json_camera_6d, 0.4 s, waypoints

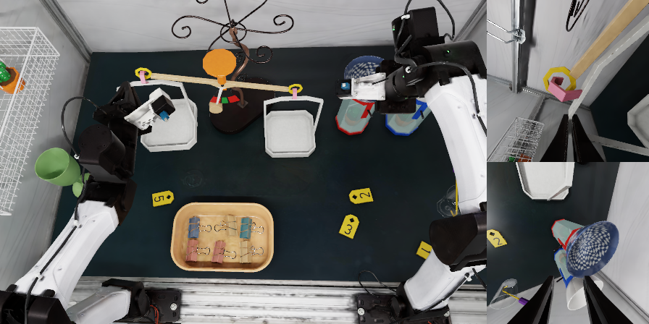R 301 -145 729, 6 -2 100, 0 -100 -2, 40. L -246 -155 713, -4 -92 39, 43 34 84, 4. Camera 876, -7 -39 -92
{"right": {"position": [0.301, -0.145, 0.729], "rotation": [-0.998, 0.001, 0.065, -0.003, -1.000, -0.020], "gripper": 0.040}, "left": {"position": [-0.246, -0.155, 0.713], "rotation": [0.903, -0.204, -0.378, 0.427, 0.339, 0.838], "gripper": 0.004}}

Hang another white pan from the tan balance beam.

{"right": {"position": [0.301, -0.145, 0.729], "rotation": [-0.998, 0.000, 0.065, -0.001, -1.000, -0.022], "gripper": 0.040}, "left": {"position": [-0.246, -0.160, 0.718], "rotation": [0.903, -0.206, -0.376, 0.426, 0.345, 0.836], "gripper": 0.000}}
